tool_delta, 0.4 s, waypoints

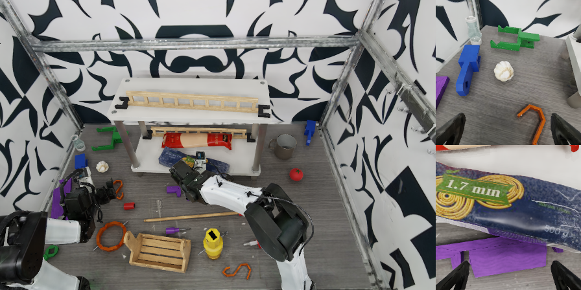R -61 803 484, 5 77 63, 100 -2 -6, 91. L -443 813 485, -20 40 89, 97 -6 25, 93. Camera 889, 0 77 63, 100 1 0

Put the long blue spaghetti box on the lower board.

R498514497504500500501 L500500500500500500500
